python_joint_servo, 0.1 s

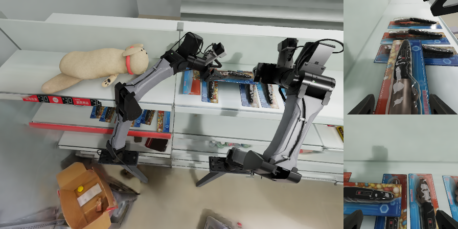R joints -19 67 102 -71 -14 -10, 277 -346 422, 82 -1 -57, -2 -100 0, 92. L joints -45 122 131 -34 40 18, 333 -185 357, 4 -94 -34, -100 -3 -3, 67. Camera -195 4 842, 51 3 -86, 7 -100 1
right.servo_j([-0.332, 1.161, 1.777, -1.231, -0.249, -0.181])
right.gripper.move(0.092)
left.servo_j([-0.787, 2.124, 2.281, -0.594, 0.697, 0.320])
left.gripper.move(0.067)

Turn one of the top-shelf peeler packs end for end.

left.servo_j([-0.785, 2.130, 2.275, -0.640, 0.700, 0.319])
left.gripper.move(0.066)
